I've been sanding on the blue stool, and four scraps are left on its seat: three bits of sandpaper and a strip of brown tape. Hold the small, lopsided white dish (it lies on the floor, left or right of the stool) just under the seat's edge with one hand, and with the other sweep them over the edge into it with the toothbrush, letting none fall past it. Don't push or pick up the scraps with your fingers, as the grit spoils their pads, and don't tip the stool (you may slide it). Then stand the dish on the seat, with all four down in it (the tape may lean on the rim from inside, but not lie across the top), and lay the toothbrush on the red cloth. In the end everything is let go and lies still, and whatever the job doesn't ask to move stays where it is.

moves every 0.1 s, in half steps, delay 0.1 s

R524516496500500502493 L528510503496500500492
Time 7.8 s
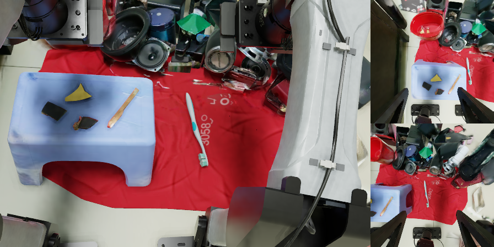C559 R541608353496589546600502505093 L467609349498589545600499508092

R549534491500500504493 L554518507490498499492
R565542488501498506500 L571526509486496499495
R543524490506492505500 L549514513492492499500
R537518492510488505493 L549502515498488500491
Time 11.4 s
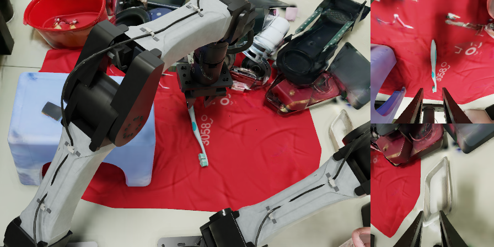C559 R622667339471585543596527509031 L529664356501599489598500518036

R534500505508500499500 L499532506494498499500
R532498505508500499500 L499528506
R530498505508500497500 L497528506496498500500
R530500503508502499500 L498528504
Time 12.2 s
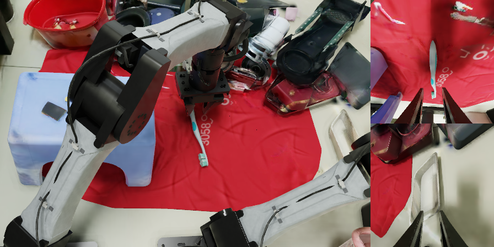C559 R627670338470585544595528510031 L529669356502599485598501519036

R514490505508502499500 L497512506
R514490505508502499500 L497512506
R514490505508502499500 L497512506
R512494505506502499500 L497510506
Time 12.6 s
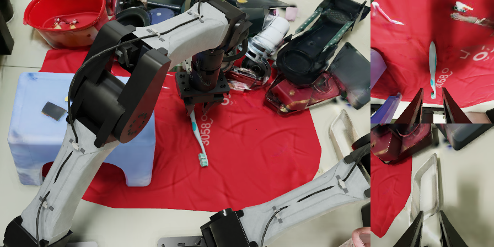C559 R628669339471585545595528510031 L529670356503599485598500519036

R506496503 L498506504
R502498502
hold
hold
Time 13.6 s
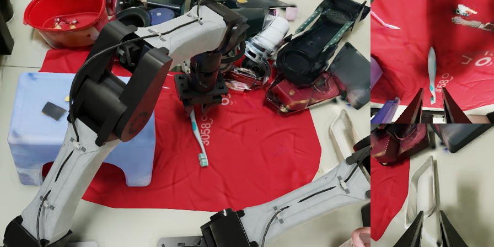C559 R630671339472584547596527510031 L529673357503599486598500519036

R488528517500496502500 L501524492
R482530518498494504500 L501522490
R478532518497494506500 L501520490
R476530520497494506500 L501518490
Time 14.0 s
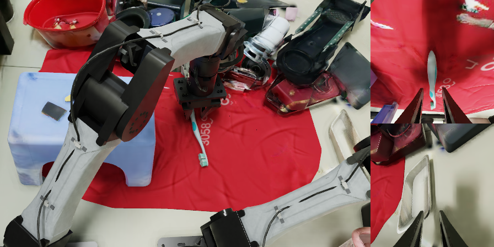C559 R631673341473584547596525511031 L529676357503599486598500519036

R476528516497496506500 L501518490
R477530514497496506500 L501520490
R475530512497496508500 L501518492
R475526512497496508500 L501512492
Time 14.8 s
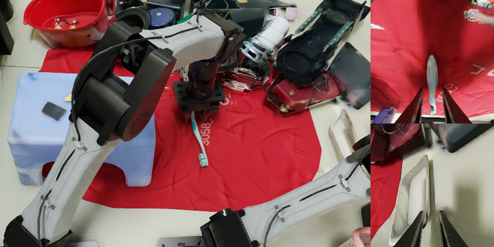C559 R631676343472583548596525512031 L529679357503599486598499519036

R480514504493498505500 L501508492
R484512500494498503500 L501508492
R492506499 L499508492
R496504498 L499508494
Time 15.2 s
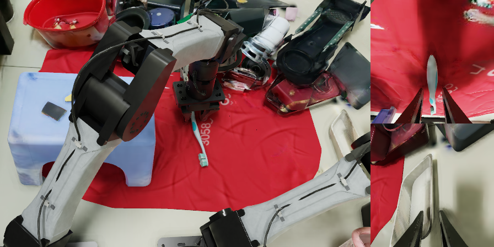C559 R628678343469583547595528513031 L529679357503599486598499519036

L499508494
L499508494
L499508494
L499508494
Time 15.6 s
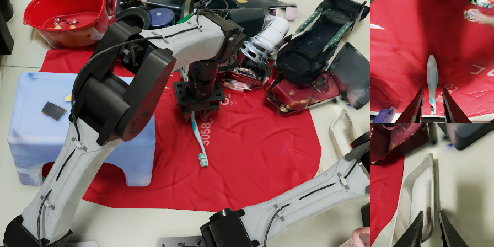C559 R628678344469583546595528513031 L529679357503599486598499519036

L499508494
L499508494
L499508494
L499506494
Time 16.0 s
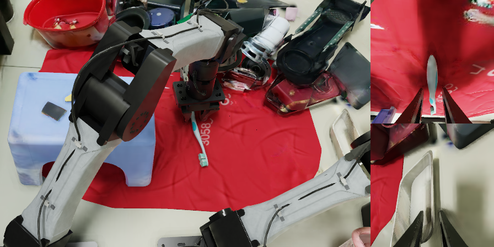C559 R628678343469583546595528513031 L529679357503599486598499519036

L499508494
R502496500502500498470 L499504494
R502498500502500498470 L498502496
R502496500502500498490 L498502496498500502464
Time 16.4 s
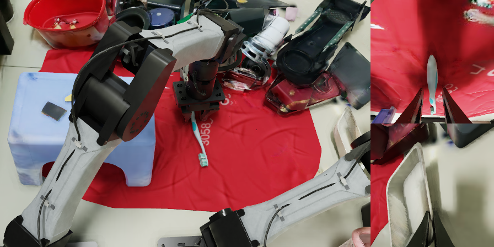C559 R628679343469584546595528512010 L529679357503599486598499519036

R500496500502500500492 L498502496498500502464
R500496500502498500493 L496502498500500504488
R502496500502500500493 L498502498500500504490
L498502498500500504490
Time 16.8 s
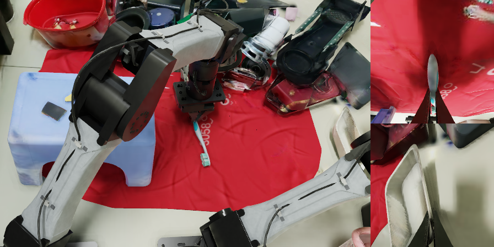C559 R628678343469584546595528512009 L530679357504599485598499520010

L498502498500500504490
hold
R500496502
R500466502
R496438504
R500410504
R515412510507500489493
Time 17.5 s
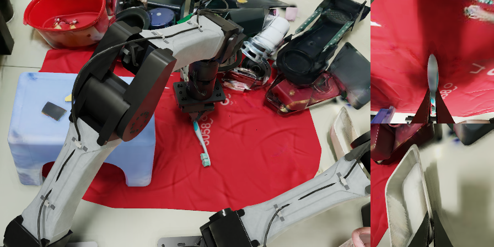C559 R625677342465583544593534512009 L530679357504599485598499520010

R509400511510502485493
R495394510509502487493
R487396509509502491493
R469410509509504491493 L500472500
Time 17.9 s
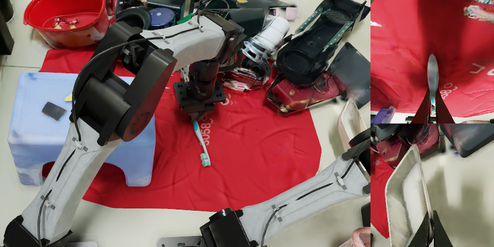C559 R623664341466583544594532512009 L530679357503599485598500520010

R453426511509504491493 L498442500
R442440512508504497493 L501428506
R430456513508504499493 L508404523515502487490
R422472512508506501493 L505394527520504484490
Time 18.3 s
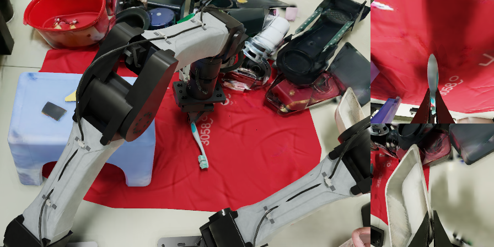C559 R616657341470584546595527514009 L528675354498598480598506519010

R409478509508506505493 L498380524522504482490
R437476512508506505493 L501386528522504480490
R437476512510506503493 L499370530526506477490
R430482513510508503493 L493362529528508477490
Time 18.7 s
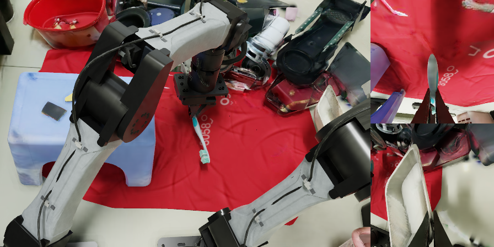C559 R604656340470584546595527514009 L528669354499598481598504518010

R408480511510506505493 L485352531531508475490
R432476513510506505493 L487370531528506477490
R435478512510508505493 L481374528528506479490
R429486511508508505493 L473378525526508481490
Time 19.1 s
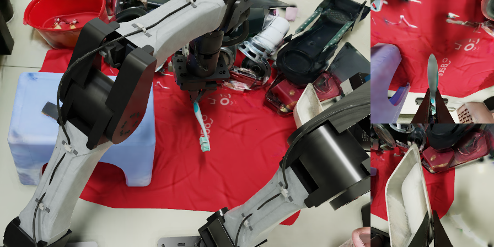C559 R593655340471583548596526514009 L526657356504599487599498515010

R409486509507506507493 L467372525528508479490
R433482511508506505493 L475382526528506479490
R435482510508508505493 L468386521528506481490
R427488509507508507493 L456394518524508482490
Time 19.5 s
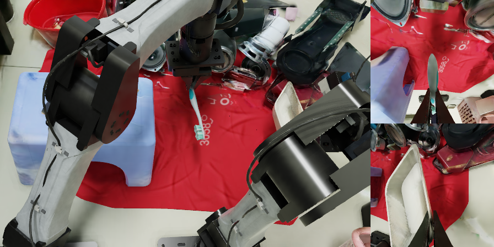C559 R581655340472583549596524514009 L523647358508599493599493512010

R409488507507508509493 L444394518524508482490
R433486509507508507493 L456402518524506482490
R435486510507508509493 L450410513524506482490
R427490509507508509493 L441418508522506484490
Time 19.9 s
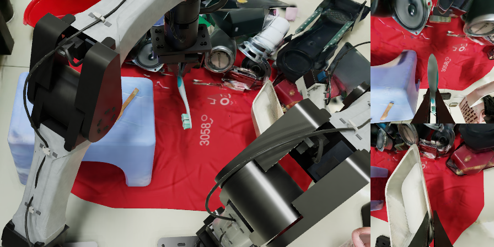C559 R569654340473582550596523514009 L516641361510599496599490510010

R409492505507508509493 L423422506518506486490
R433488505507508509493 L439434504515506487490
R433490503505510511493 L436446500513506489490
R427494505503510510493 L428452495513506489490
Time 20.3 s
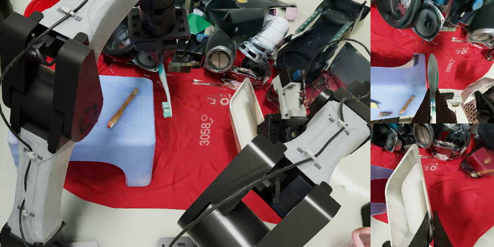C559 R558654340473581552596522515009 L506637363512599499599488511010

R411496501503510510493 L414452497513506489490
R440494502501512510493 L434448499515506487490
R444500498497514510493 L438448500517508488490
R438504500497512510493 L432452499515508487490
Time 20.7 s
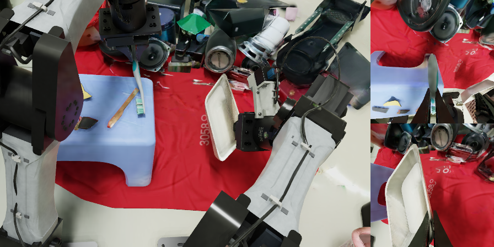C559 R545653340472579555596523517009 L494637364511599498599489511010

R424504496497512508493 L420454500515508487490
R452502497495514508493 L438454500517506490490
R456504496493518507493 L471454493517508490490
R454508497493516505493 L495454489515508489490
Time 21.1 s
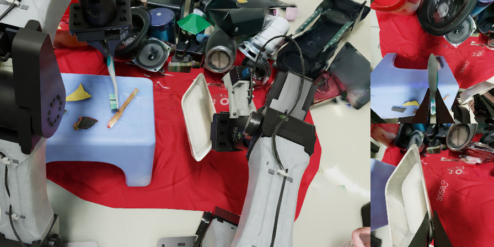C559 R534653339470578555596523518008 L483637365513599498599488511010

R448506495495514506493 L501454490515508489490
R464504498495516506493 L501454492515506491490
R474504499495518506493 L501454492515504491490
R480504500496516504493 L501458492515502491490
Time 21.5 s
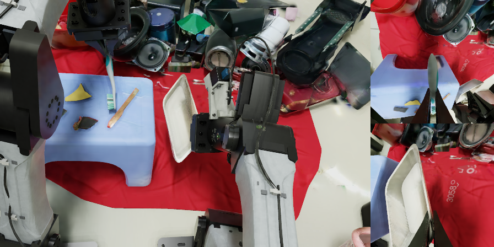C559 R525654338470579554595524518008 L483635365514599500599486508010

R482502500498514504493 L501468494511502493490
R486502503498514502493 L498484498506500497490
R492500503498512502493
R492500503498510504493 L498506504
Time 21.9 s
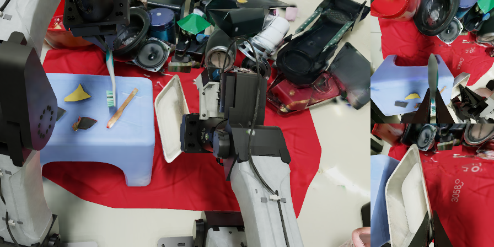C559 R522654338471579554596524515008 L483630364517598505598482506010

R488500503500508504493 L498506502
R486498503500506504493 L498504502
R486500501500506504493
R486498501500504504493
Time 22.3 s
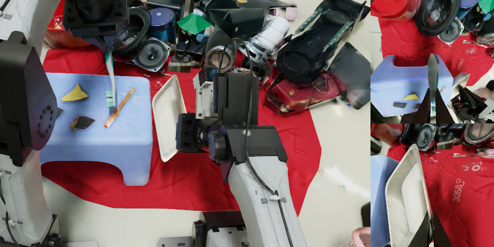C559 R520655338473580554596524513008 L483631364517598504598482506010

R488498501
R492498501
R494498501
R494498503
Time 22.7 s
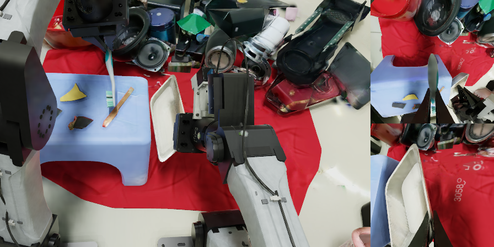C559 R520655338473580554596524512008 L483631364517598504598482506010

R494498503
R494498501
R496498502
hold
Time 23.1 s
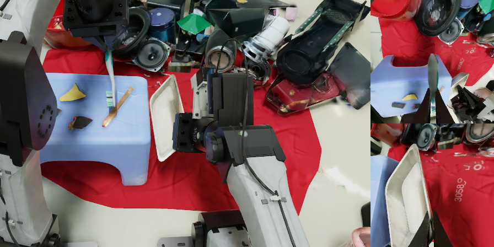C559 R519655338473580554596525512008 L483631364517598504598482506010

hold
hold
hold
R501504506490506499493 L483520504492502499490
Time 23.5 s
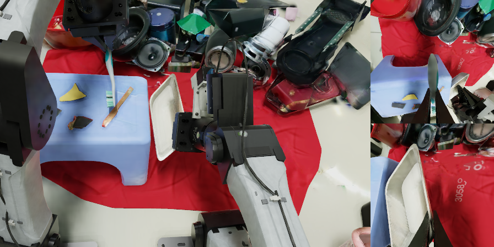C559 R519654338473579554596525511008 L483631364517598504598482506010

R505506515478512496493 L465540509486502501490
R502506522471518493493 L471558507486502499490
R499494530471522489493 L490568501488506499490
R499484528485518492493 L511548495490508499490
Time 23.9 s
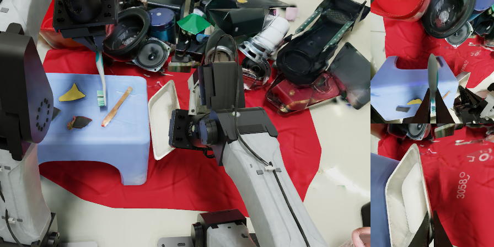C559 R518659339477588540597524502008 L478637366517599502598483509010

R500478522497514494493 L517526492492506497490
R500478516504510496493 L527516495494506497490
R501478514504506496493 L535516495494506497490
R501478514504506498493 L549516497494504497490
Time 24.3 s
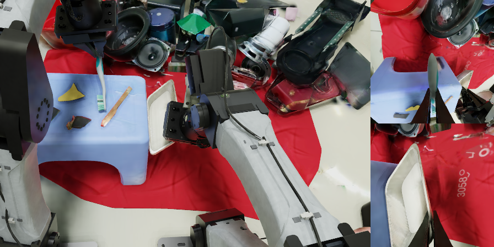C559 R517659340480590539597523497008 L479638366517599501598483507010

R501478514504504498493 L559516498494502497490
R501478514504504498493 L562514502
R501478514 L558512504
R503478514 L548506507
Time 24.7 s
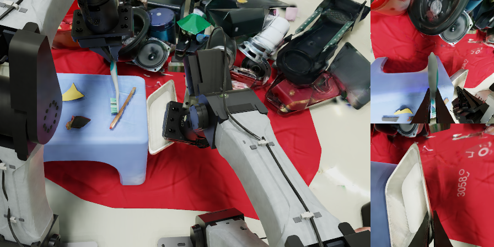C559 R517659340481590539597522497008 L486640365517599499598483506010

R503482512 L527494507
R501490508 L511486507
R502498502 L504482504
L502482500
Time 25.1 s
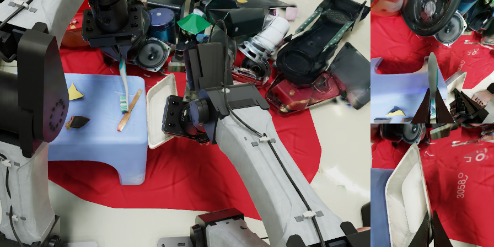C559 R517656341481589540597523496008 L489639366517599500598483507010

L502486500
L500486502
L496486504
L498490504
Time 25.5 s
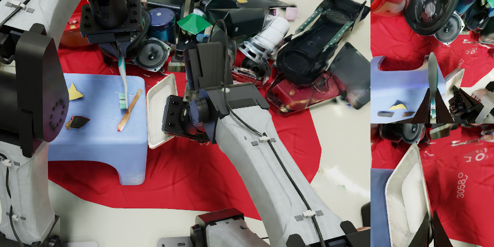C559 R517656341481589540597523496008 L488636365517599500598483508010

L502496502
L506500501
L506500501
L506500501
L506500501
